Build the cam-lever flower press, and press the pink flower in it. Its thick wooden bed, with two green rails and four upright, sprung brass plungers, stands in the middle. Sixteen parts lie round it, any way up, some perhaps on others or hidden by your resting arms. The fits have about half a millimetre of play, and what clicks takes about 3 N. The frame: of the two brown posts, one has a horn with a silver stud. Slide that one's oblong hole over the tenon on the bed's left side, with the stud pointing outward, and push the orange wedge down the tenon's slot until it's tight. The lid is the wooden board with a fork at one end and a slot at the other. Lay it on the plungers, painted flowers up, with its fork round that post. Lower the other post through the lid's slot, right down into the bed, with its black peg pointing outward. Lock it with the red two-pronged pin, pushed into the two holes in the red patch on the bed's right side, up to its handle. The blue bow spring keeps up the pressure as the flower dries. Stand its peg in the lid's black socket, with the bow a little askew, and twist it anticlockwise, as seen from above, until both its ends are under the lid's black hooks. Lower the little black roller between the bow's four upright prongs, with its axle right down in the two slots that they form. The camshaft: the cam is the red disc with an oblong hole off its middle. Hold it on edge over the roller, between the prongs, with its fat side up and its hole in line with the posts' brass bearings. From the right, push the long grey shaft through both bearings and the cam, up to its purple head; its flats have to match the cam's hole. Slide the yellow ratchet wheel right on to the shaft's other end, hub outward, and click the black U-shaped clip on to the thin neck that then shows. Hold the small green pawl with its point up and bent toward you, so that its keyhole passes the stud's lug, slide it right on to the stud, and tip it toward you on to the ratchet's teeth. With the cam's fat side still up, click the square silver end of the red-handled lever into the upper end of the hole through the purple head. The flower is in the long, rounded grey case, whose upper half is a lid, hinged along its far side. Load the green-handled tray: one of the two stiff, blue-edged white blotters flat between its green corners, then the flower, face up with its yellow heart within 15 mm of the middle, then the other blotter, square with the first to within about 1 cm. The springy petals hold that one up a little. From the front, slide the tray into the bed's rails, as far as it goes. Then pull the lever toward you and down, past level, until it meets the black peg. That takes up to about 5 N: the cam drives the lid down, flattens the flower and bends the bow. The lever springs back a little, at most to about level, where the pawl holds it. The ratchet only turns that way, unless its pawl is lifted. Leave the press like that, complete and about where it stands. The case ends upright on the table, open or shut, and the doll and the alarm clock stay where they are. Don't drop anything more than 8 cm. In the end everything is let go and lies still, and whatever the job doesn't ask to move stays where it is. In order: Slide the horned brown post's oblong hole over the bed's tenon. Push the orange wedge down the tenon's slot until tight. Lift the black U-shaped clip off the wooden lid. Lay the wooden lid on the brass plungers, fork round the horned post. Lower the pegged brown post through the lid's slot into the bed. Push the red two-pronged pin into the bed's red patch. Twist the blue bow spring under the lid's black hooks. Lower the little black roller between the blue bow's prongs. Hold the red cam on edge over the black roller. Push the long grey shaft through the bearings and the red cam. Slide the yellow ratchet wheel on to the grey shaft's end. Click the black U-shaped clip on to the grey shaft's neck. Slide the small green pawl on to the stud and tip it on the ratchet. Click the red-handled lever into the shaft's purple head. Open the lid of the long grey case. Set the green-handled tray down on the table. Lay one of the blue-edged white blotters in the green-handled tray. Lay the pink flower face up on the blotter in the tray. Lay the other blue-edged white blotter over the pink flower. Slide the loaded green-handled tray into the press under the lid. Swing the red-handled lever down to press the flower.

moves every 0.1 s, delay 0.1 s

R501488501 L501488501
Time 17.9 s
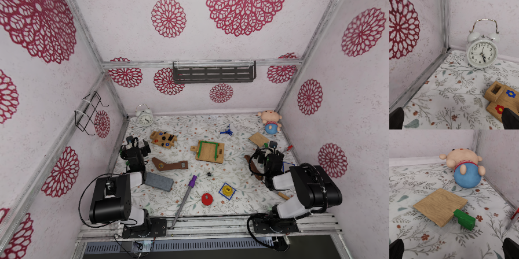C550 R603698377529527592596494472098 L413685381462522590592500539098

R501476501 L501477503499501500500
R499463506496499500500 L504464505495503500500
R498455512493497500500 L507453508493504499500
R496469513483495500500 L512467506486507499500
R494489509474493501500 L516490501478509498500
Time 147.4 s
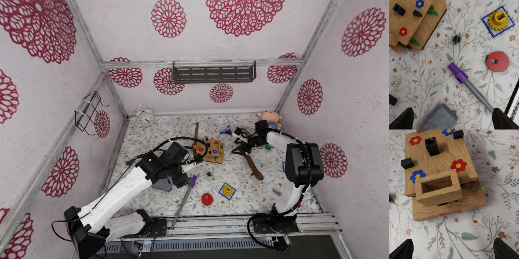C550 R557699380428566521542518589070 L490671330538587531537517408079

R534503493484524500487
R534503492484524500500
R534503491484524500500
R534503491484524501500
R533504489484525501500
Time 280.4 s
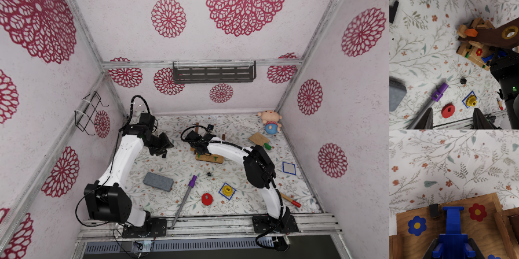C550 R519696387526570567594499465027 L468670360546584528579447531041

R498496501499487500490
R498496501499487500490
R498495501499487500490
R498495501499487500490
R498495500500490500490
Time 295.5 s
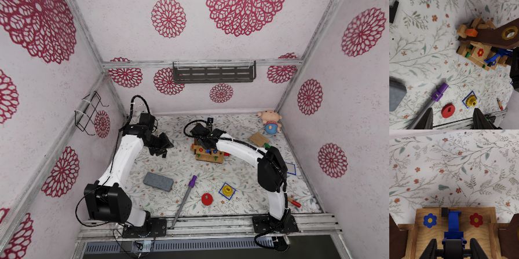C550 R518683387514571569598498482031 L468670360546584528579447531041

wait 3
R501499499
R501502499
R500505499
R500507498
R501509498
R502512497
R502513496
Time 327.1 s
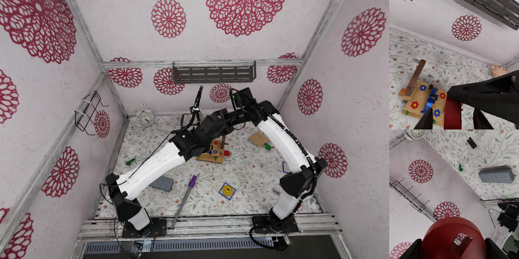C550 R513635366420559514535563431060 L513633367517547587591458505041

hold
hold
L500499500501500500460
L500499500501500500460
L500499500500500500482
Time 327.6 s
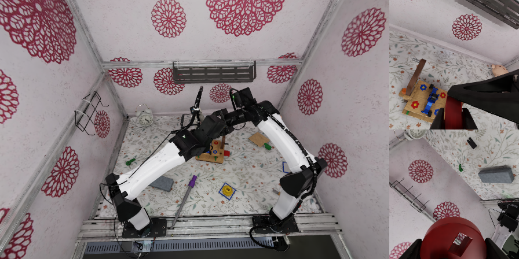C550 R513635366420559514535563431060 L513633367517547587591458505014

L499499500500500500487
L499499500500500500487
L499499500500500500487
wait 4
R500500500500500500526
R500500500500500500526
R500500500500500500523
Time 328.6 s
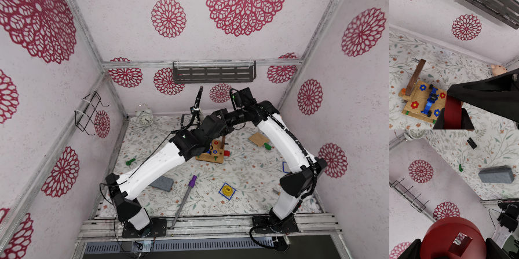C550 R513635366420559514535563431083 L512633368517547587591458505014

hold
L501499499
L501499499
L501499499
R506496499 L501498499
R513491498 L501498499
R518488496 L501498499
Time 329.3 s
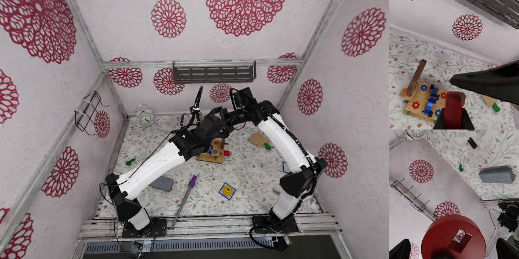C550 R514633367420558515534564431084 L512634368516547587591459505014

R521489493 L501498499
R514495491497498499500 L501498499
R507500490497498499500 L501498499
R502502491497498499500 L501498500
R501504492497498499500
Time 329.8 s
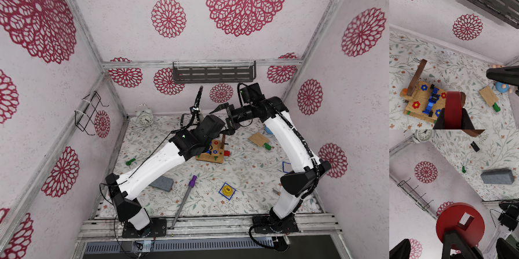C550 R519630367421558517533565432084 L512633368516547587591459505014

R501504493497498500500
R501503494497498500500
R500502495
R500502496
R500502498
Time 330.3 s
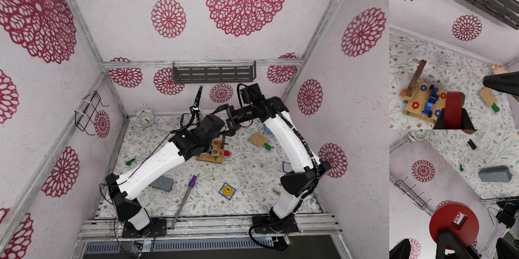C550 R519630366420559514535563431084 L512633368516547587591459505014

hold
hold
hold
L489504506499500502490
L479509511498500505490
R498504500502498499500 L467514515497501509490
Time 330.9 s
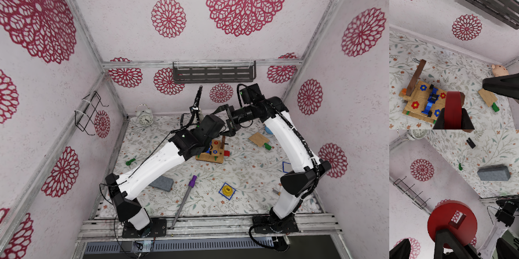C550 R519630365420559513535563431084 L511634369516548586591459506014

R496506499504496497500 L460518516496502511490
R495507499506495497500 L462514511496504510490
R494510501509492496500 L463511508497505510490
R492514502510490494500 L463512506496506510490
R491516503512489493500 L462514506496506510490
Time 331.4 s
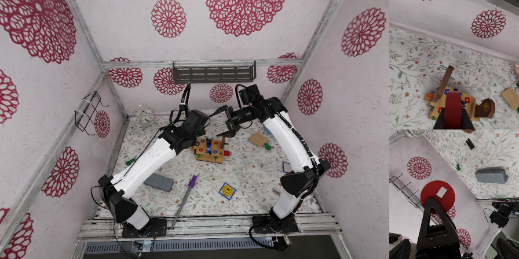C550 R518632365421560512541567438084 L495641375509556583595471509014

R492518503513489493500 L461516505496507510490
R493516503514488493500 L461517502495508510490
R493515502514488493500 L462516501495508509490
R492516503515488493500 L463515499496508508490
R492517503514487492500 L463517497496508508490
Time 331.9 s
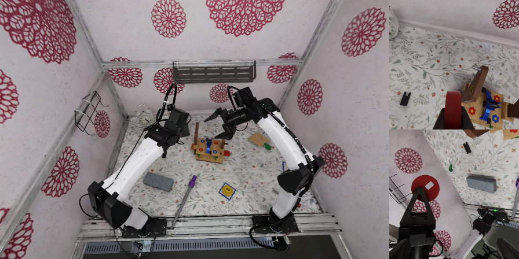C550 R515638365423564508554571455084 L478648378505563577598482508014

R493517502514487493500 L463518495496509508490
R493518503514487493500 L464517494496509507490
R493517502514487493500 L464516493496509507490
R493517501514487493500 L466516491496510506490
R493520501513486493500 L467518489497510506490
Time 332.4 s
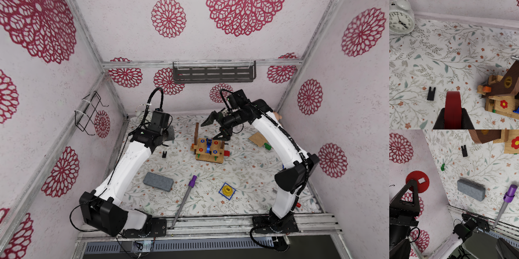C550 R512643364426567506564573476084 L460656376503570571600491504014

R493521502513486492500 L467520486497511506490
R493520502513486493500 L471518486497510505490
R492522500514484492500 L474515486498510504490
R492523499515482492500 L476515486499510503490
R492525498516480491464 L486511489500509502490
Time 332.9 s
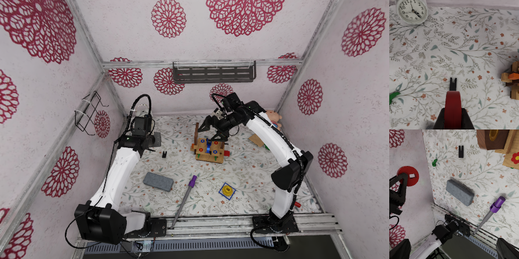C550 R509649364430571503571570501084 L446663371503575566600497499014

R492528498516479491464 L496505494501508501490
R493528498516478491480 L504500498502507501490
R493528497516478491500 L504500499502505500490
R493527497516477492500 L503500499502504500490
R493527496516477492500 L503500499502503500490
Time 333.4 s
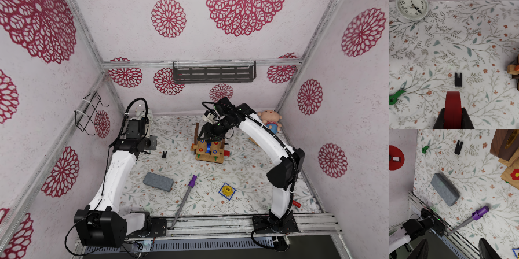C550 R506657362436577499572561533049 L444665370505575566600498495014

R493527496516476492500 L502500499
R494528496515476492500
R494527496515476492500
R495527495514476492500
R495527494514475493500
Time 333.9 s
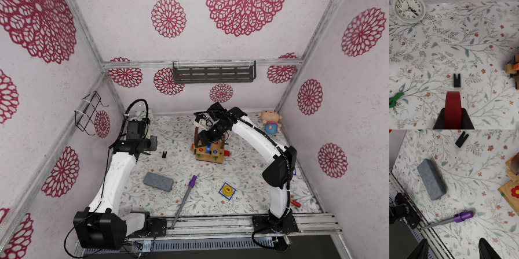C550 R503666360442581495561548563049 L445665369507574567600498492014

R496527493513475493500
R496528493513475493500
R496527493513475493500
R496527492512474493500
R496527493512474493500
